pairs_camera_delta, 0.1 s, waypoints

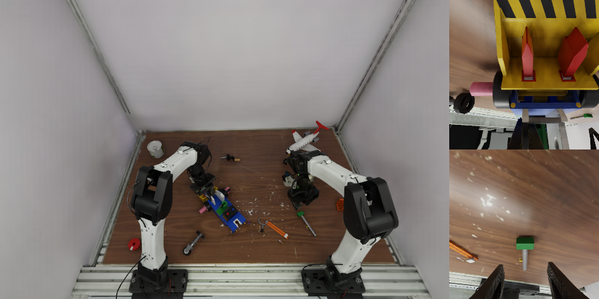R 314 228 854, 13 78 62, 91 -34 24, 51. L -60 203 878, 35 83 43, 75 -52 40, 6. Camera 879, -4 -64 -77

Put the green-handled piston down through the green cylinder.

R: position x=+3 y=+21 z=+16 rotation rx=+0.2 ry=+0.3 rz=+0.3 grip=-1 | L: position x=-1 y=+0 z=+0 rotation rx=-0.6 ry=+0.0 rz=+0.3 grip=-6
